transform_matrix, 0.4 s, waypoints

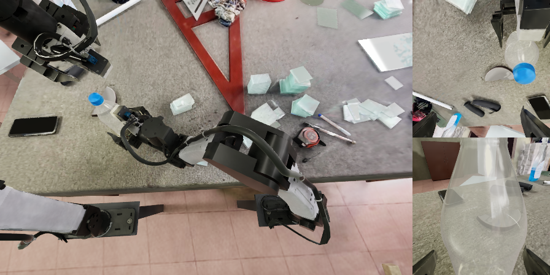R 295 244 82, 49 87 -10, 87 -49 -2, 91. L 348 239 282, 31 -6 -95, -79 54 -29, 87. Camera 45 -8 557, 36 -4 -93, -5 -100 2
right matrix: 0.064 0.869 0.491 0.295 0.078 -0.495 0.866 0.244 0.995 -0.017 -0.099 0.082; gripper: 0.091
left matrix: -0.527 -0.793 0.306 0.348 -0.841 0.538 -0.057 0.239 -0.119 -0.287 -0.950 0.282; gripper: 0.087

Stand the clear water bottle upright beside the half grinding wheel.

right matrix: 0.035 0.878 0.478 0.308 0.068 -0.480 0.875 0.262 0.997 0.002 -0.077 0.091; gripper: 0.092
left matrix: -0.528 -0.793 0.305 0.348 -0.841 0.538 -0.057 0.239 -0.119 -0.286 -0.951 0.282
